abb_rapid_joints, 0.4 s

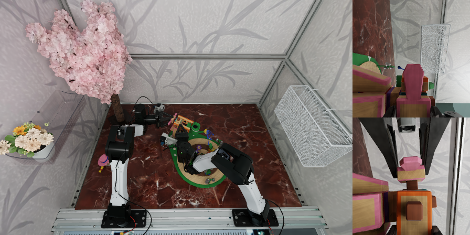R joints 53 126 62 69 49 -90, 414 38 148, 100 7 6, -6 -8 100, 31. L joints -6 130 81 45 82 -85, 476 89 152, 5 -100 -1, 0 -1 100, 31. Camera -128 68 882, 64 -1 -77, -1 -100 0
T_ROB_R: MoveAbsJ [53.4,126.2,62.4,69.3,49.3,-90.1], vmax, fine, tool0;
T_ROB_R: g_MoveTo 30.8;
T_ROB_L: MoveAbsJ [-6.2,130.5,80.9,44.5,81.7,-84.8], vmax, fine, tool0;
T_ROB_L: g_MoveTo 30.6;

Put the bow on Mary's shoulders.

T_ROB_R: MoveAbsJ [53.4,126.8,62.1,67.2,49.5,-90.6], vmax, fine, tool0;
T_ROB_R: g_MoveTo 0.0;
T_ROB_L: MoveAbsJ [-6.5,130.4,81.0,43.3,83.1,-83.7], vmax, fine, tool0;
T_ROB_L: g_MoveTo 0.0;
